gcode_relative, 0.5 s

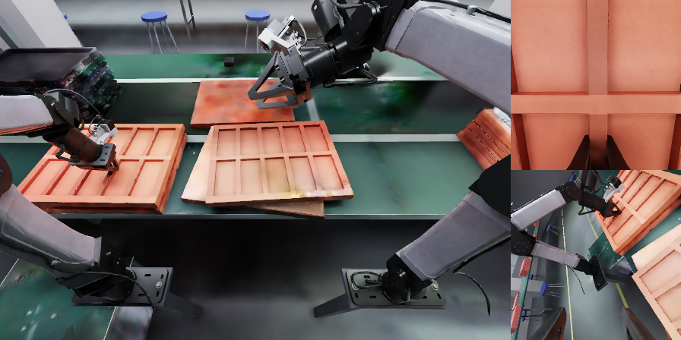R 265 -7 325, -15 90 -42, 60 -25 -76, 53. L 306 435 67, 25 0 -97, -1 -100 -1, 15. Camera -86 -5 551, 62 2 -79, 1 -100 -1

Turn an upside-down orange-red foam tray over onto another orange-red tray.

T1 G91 G1 X-35.7 Y-88.6 Z-6.4 A-10.8 B-3.0 C-9.4 S50.1
T2 G91 G1 X-1.6 Y1.4 Z-13.2 A-0.1 B0.0 C0.0 S0.0
